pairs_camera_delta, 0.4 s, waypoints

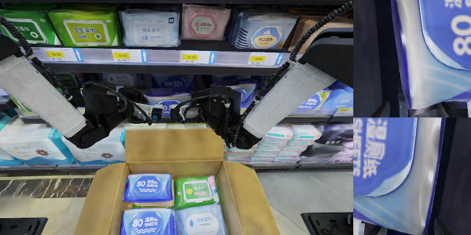R 61 -75 582, -35 -53 77, -11 -80 -60, 50. L -114 -80 574, 42 -51 75, -10 80 60, 51. Camera 431, 1 -72 -70

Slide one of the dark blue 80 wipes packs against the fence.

R: position x=+22 y=-6 z=-12 rotation rx=+0.8 ry=-2.4 rz=+2.4 grip=-1 | L: position x=-17 y=-5 z=-15 rotation rx=+1.5 ry=+3.7 rz=-0.6 grip=-1
